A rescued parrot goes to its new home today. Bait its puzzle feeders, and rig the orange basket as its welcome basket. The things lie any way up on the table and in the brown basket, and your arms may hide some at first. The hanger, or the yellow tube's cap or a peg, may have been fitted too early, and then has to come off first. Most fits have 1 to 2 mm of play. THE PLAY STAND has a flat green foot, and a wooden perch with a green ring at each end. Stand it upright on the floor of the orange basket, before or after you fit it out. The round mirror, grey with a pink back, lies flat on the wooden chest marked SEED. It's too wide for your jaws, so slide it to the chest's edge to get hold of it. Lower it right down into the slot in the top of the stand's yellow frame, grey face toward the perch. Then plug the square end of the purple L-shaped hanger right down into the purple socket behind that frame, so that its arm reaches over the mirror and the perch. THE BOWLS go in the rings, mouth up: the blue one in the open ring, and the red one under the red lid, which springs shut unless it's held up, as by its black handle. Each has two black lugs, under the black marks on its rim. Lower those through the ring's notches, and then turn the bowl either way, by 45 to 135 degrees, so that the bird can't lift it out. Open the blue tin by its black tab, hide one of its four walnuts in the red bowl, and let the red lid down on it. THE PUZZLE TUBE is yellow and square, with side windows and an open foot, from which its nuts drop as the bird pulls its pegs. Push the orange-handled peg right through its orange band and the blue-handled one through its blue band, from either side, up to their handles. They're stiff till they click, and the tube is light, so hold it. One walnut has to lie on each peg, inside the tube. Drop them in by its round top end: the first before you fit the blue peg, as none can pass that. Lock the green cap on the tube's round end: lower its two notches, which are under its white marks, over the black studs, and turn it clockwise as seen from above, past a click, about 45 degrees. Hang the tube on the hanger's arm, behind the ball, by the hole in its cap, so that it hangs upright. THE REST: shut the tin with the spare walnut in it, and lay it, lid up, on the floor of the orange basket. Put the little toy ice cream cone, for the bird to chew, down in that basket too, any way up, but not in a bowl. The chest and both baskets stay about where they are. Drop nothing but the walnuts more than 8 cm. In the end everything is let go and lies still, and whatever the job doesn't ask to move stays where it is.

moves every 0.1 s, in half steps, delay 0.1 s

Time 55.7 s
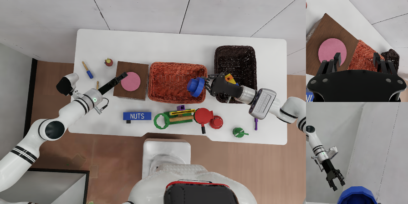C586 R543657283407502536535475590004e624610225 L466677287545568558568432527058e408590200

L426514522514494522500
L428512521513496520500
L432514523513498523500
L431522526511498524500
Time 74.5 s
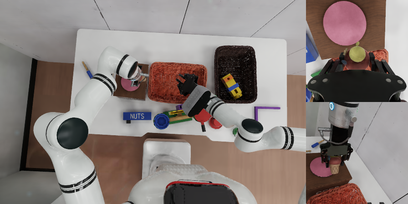C586 R526674287453564560550463578016e616608231 L484694291505599511521488597041e457586241

R519530514510482501500 L559530481491480497490
R518526510511480502500 L557532482492478495490
R519526507513474501500 L559536481492474495490
R520522506507482500500 L550528482492482495490
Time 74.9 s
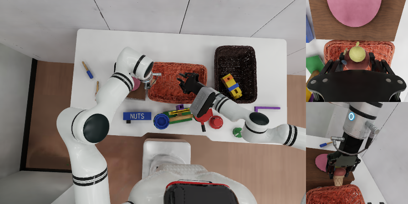C586 R528680289442559557537457582016e622611226 L496699288507600506503494600041e466591243

R519514504508478502500 L548532483495478492490
R519514500513470501500 L551538483495468489490
R533514500513468501500 L549546480495470489490
R530506495513466501500 L536548481495472489490
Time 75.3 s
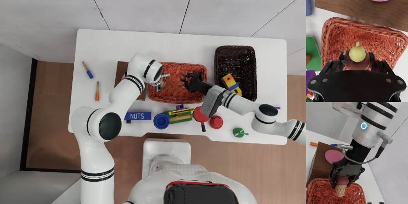C586 R531684289432554549521451584016e626610223 L506706286512599505483497599041e470596244

R532496491513464501500 L514558488497482492490
R529492486513464501500 L496566491498492497490
R531488485513466501500 L486566493
R528488484508472502500 L485558495
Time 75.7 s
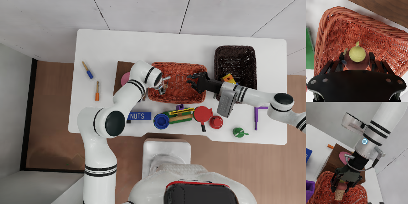C586 R538683287421550535501443582016e626608223 L509716284516598505473499596041e471603244

R522490483506478501500 L485548495
R518488484506478501500 L488540496
R518488484506480501500 L491532497
R516490487504484499500 L493526497
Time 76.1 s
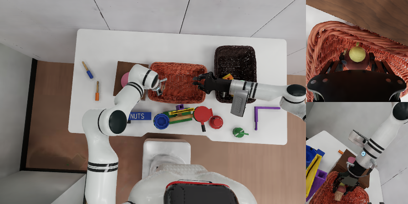C586 R542680285415547524488439578016e626609224 L506725284516599505473500596041e471610244

R511492488503486501500 L495522496
R511494491503488501500 L495518496
R505498492500494500500 L495518496
L496518498
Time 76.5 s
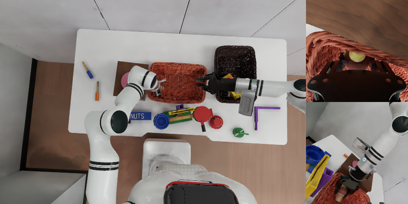C586 R545678283413547518482437576016e625610224 L505728284516599505472500596041e471613244

L496518498
L498514497
L498508494
L498504494
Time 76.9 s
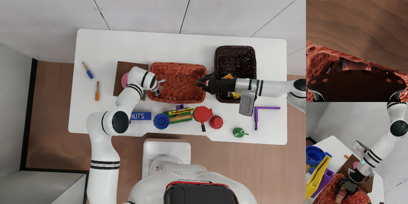C586 R545678283413547517482437576016e625610225 L505731285516599505472499596041e471616243

L499504496
hold
hold
L498502497
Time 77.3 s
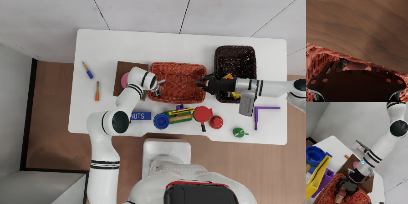C586 R545678282413547517481438576016e625610225 L505731284516599505472500596041e471616243

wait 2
L499500498499500498514
L499500498500500500513
L498500501500498500511
hold
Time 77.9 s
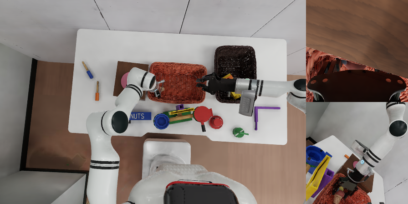C586 R545678283413547517481438576016e625610225 L504731283517599504472500596052e471616243

hold
hold
hold
L502488499
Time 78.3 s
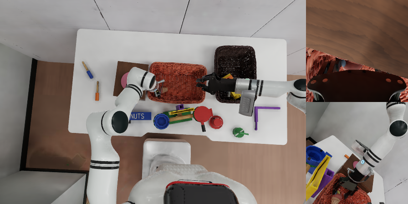C586 R545678283413547517481438576016e625610225 L504731284516599505472500596053e471616243

L500476500
L496450505
L493434507503496501500
L492422517504488499500
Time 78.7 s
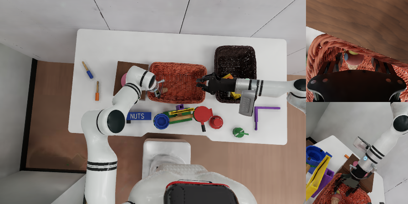C586 R545678283413547517481438576016e625610225 L504725283517599504471501596053e469610244

L493420522503480498500
L488426529505472497500
L484434530505468497500
L478446531507466496500
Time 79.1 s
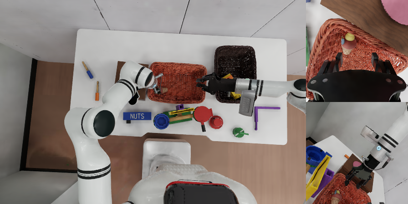C586 R545678283413547517481438576016e625610225 L502713286517598508458500591053e466598244

L476452532507464496500
L469464530505464497500
L468470531505466497500
L461478528505464497500
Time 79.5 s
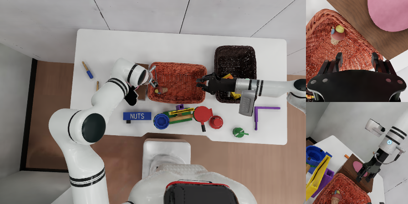C586 R545678283413547517481438576016e625610225 L496703292516597516434499575053e463589242

L461482528507464496500
L458488527507466496500
L455492527505464497500
L454494525505464497500
